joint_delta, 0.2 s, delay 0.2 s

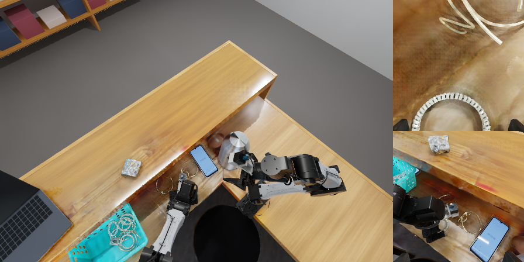R joints 50 44 86 -74 15 9, 146 -204 386, 72 47 -52, 54 -84 -1, 79. L joints -59 113 71 -25 -8 -18, 249 -55 22, 33 -25 -91, -64 -77 -1, 87. Camera 68 21 1092, 34 -30 -89, -67 -75 0

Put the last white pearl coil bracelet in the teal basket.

R500500500500500500501 L509504486516510509486
